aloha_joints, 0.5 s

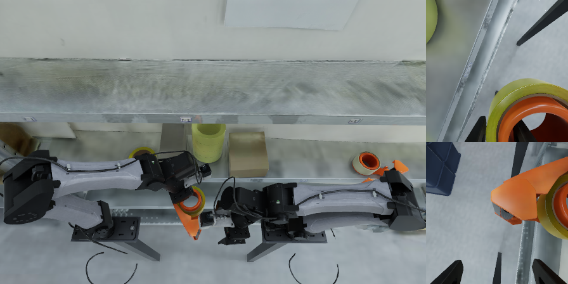R joints 85 55 32 -33 -11 -11, -14 -57 103, -15 55 -82, 98 18 -5, 75. L joints -67 79 43 -33 1 0, 118 45 67, 13 -33 -93, -92 -40 1, 30. Camera -165 -22 869, 51 -2 -86, 0 -100 2
[-1.162, 1.376, 0.756, -0.576, 0.021, -0.007, 0.32, 1.478, 0.964, 0.558, -0.573, -0.187, -0.199, 0.82]

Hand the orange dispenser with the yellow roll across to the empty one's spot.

[-1.162, 1.376, 0.756, -0.576, 0.021, -0.007, 0.00, 1.474, 0.963, 0.595, -0.490, -0.157, -0.188, 0.82]
